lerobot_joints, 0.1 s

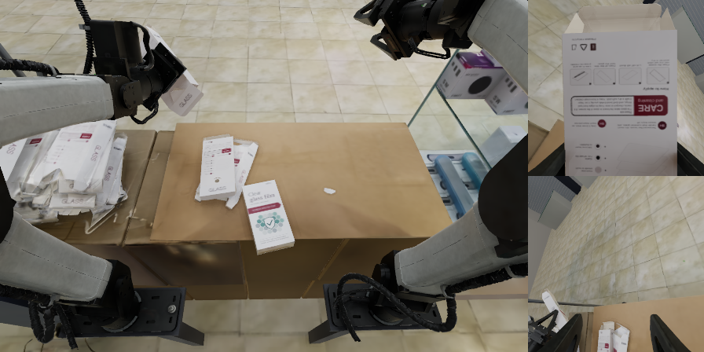R joints -9 87 82 -28 -32 32, 445 -226 307, 79 40 -46, -3 -72 -69, 61. L joints -5 87 54 6 1 -47, 457 199 191, 89 -9 -46, 26 -71 65, 82. Camera -85 -5 555, 58 -3 -82, -2 -100 2
{"right_j1.pos": -9.5, "right_j2.pos": 86.7, "right_j3.pos": 82.2, "right_j4.pos": -28.1, "right_j5.pos": -32.1, "right_j6.pos": 32.0, "right_grip.pos": 65, "left_j1.pos": -4.7, "left_j2.pos": 87.0, "left_j3.pos": 54.1, "left_j4.pos": 5.6, "left_j5.pos": 0.5, "left_j6.pos": -46.6, "left_grip.pos": 87}

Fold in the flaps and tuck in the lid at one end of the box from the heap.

{"right_j1.pos": -8.1, "right_j2.pos": 89.5, "right_j3.pos": 77.7, "right_j4.pos": -8.1, "right_j5.pos": -42.1, "right_j6.pos": 45.7, "right_grip.pos": 59, "left_j1.pos": -10.0, "left_j2.pos": 89.6, "left_j3.pos": 50.2, "left_j4.pos": 22.6, "left_j5.pos": -0.1, "left_j6.pos": -59.7, "left_grip.pos": 84}
